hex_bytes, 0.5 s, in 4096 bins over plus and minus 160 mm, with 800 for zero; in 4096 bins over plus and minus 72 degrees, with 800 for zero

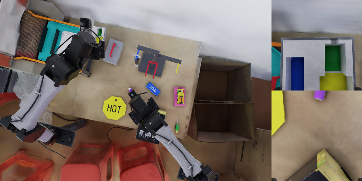R 28 910 -34, -13 98 17, 82 1 58, 87. L -172 729 245, 16 75 64, 98 -6 -17, 76. Camera 1010, 0 100 6, 100 0 0

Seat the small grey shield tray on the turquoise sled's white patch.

8008008008008008001199D45DB8117E57E2827A09
